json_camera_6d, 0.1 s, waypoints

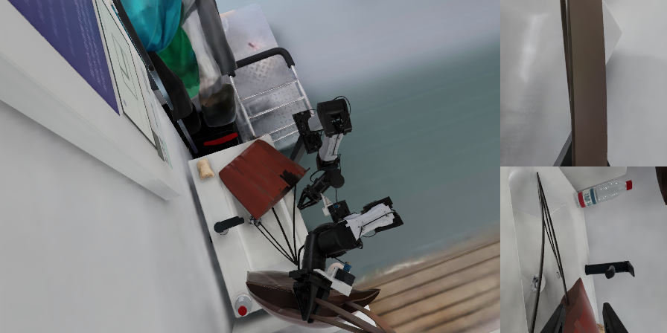R 211 167 1334, -69 73 4, -33 -26 -91, 37. L 132 339 726, -22 78 -59, -78 -50 -37, 15. Camera 1438, 0 -26 -97
{"right": {"position": [0.211, 0.167, 1.334], "rotation": [0.649, 0.638, -0.414, -0.327, -0.258, -0.909], "gripper": 0.037}, "left": {"position": [0.132, 0.339, 0.726], "rotation": [0.588, -0.378, -0.715, -0.779, -0.503, -0.375], "gripper": 0.015}}

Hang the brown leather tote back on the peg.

{"right": {"position": [0.201, 0.140, 1.310], "rotation": [0.638, 0.532, -0.556, -0.462, -0.312, -0.830], "gripper": 0.038}, "left": {"position": [0.132, 0.332, 0.730], "rotation": [0.598, -0.344, -0.724, -0.754, -0.547, -0.363], "gripper": 0.000}}
